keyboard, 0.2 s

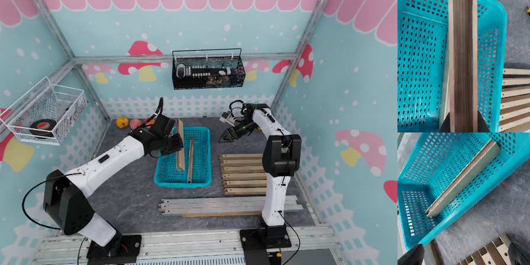R 128 636 505, -75 66 -7, 45 59 67, 84. L -83 602 436, 39 80 45, 88 -48 9, 19. Camera 795, 0 76 66, 100 -1 0

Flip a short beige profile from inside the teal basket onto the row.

R> a11 r12 w3 k5 e5 j5 L> d4 r9 l7 x19
